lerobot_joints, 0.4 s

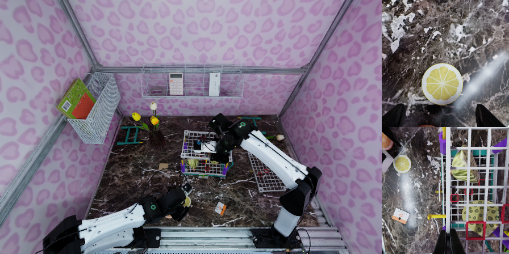R joints 39 104 108 -78 -13 -44, 278 -29 227, 6 33 -94, 100 -9 3, 4. L joints -59 56 23 -26 -8 -11, 137 117 48, 36 -35 -87, -71 -70 -1, 76. Camera -81 59 886, 63 1 -77, 0 -100 -1
{"right_j1.pos": 39.2, "right_j2.pos": 104.3, "right_j3.pos": 108.0, "right_j4.pos": -77.8, "right_j5.pos": -12.5, "right_j6.pos": -44.0, "right_grip.pos": 4, "left_j1.pos": -58.8, "left_j2.pos": 56.4, "left_j3.pos": 22.6, "left_j4.pos": -26.4, "left_j5.pos": -7.6, "left_j6.pos": -11.0, "left_grip.pos": 82}

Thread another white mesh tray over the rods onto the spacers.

{"right_j1.pos": 39.6, "right_j2.pos": 105.0, "right_j3.pos": 107.0, "right_j4.pos": -77.4, "right_j5.pos": -13.9, "right_j6.pos": -44.9, "right_grip.pos": 0, "left_j1.pos": -58.8, "left_j2.pos": 56.4, "left_j3.pos": 22.6, "left_j4.pos": -26.4, "left_j5.pos": -7.6, "left_j6.pos": -11.0, "left_grip.pos": 82}
